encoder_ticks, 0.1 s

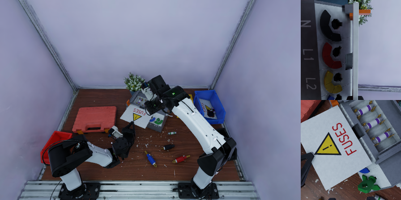R joints 36 97 110 -69 0 0, 330 -64 291, 45 33 -83, 59 -81 0, 31. L joints -57 102 29 69 -47 -92, 316 47 145, 98 -17 -4, 4 -1 100, 4. Camera -117 -69 877, 64 1 -77, 0 -100 -1
2463,3152,3302,1262,2050,2048,31,1401,3211,2374,2837,1515,996,4

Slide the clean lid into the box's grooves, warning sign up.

2463,3152,3302,1262,2050,2048,32,1407,3219,2384,2834,1504,991,0
